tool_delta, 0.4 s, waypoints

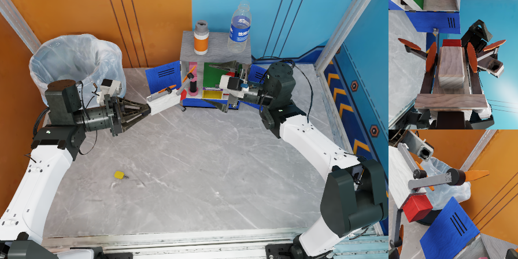R 43 550 436, -96 2 28, 22 -54 81, 91. L -131 548 345, 93 17 31, 16 -98 6, 22. Camera 860, 0 88 47, 100 0 0

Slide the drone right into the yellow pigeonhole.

R472501507493503459502 L500500500500500500478
